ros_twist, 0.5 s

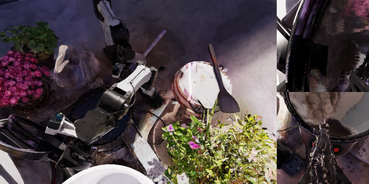R 121 89 196, 40 32 -86, 60 -80 -1, 37. L 494 347 422, 91 -13 -40, -36 -75 -56, 95. Camera 332 528 943, -28 -35 -89, -79 61 0

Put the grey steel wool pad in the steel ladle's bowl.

right_twist: {linear: {x: -0.131, y: -0.062, z: -0.021}, angular: {x: -0.16, y: 0.18, z: 0.16}}
right_gripper: {position: 0.032}
left_twist: {linear: {x: 0.000, y: 0.000, z: 0.000}, angular: {x: 0.00, y: 0.00, z: 0.00}}
left_gripper: {position: 0.095}
